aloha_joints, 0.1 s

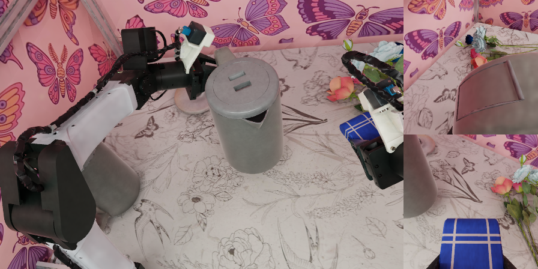R joints 36 61 54 -31 9 0, 284 -129 225, 72 33 -61, 48 -87 9, 52. L joints -4 103 79 -14 54 32, 456 138 227, 41 -84 -35, -90 -44 0, 19. Camera -2 4 700, 50 27 -82, 14 -96 -23
[-0.068, 1.793, 1.387, -0.242, 0.941, 0.556, 0.20, 0.637, 1.058, 0.939, -0.544, 0.160, 0.006, 0.56]

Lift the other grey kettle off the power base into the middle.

[-0.122, 1.851, 1.401, -0.392, 1.098, 0.647, 0.00, 0.637, 1.058, 0.939, -0.544, 0.160, 0.006, 0.11]
